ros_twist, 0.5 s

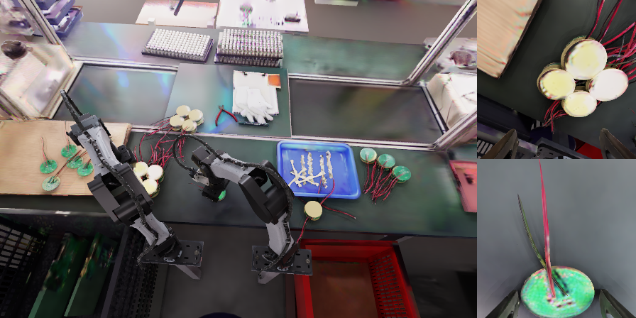R 232 58 13, 1 1 -100, 92 -39 1, 74. L 234 386 146, 2 -2 -100, 59 -81 3, 75. Camera -160 -32 964, 50 2 -87, 7 -100 2

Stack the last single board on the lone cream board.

right_twist: {linear: {x: 0.000, y: -0.001, z: 0.000}, angular: {x: 0.00, y: 0.00, z: 0.00}}
right_gripper: {position: 0.074}
left_twist: {linear: {x: 0.000, y: -0.001, z: 0.000}, angular: {x: -0.01, y: 0.00, z: 0.00}}
left_gripper: {position: 0.076}
